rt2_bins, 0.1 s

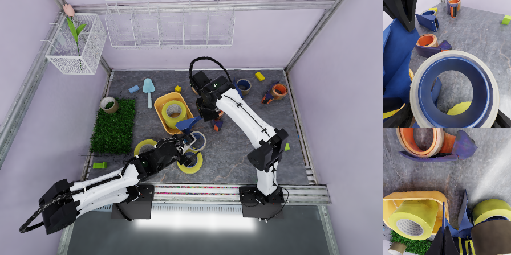R 332 -31 177, 9 14 -99, -92 -36 -13, 3. L 207 26 132, 56 -65 -52, -79 -61 -8, 91. Camera 0 0 851, 38 3 -93, 2 -100 -3

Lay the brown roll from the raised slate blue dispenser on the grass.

0 128 128 128 128 128 128 255 129 126 127 128 128 128 1
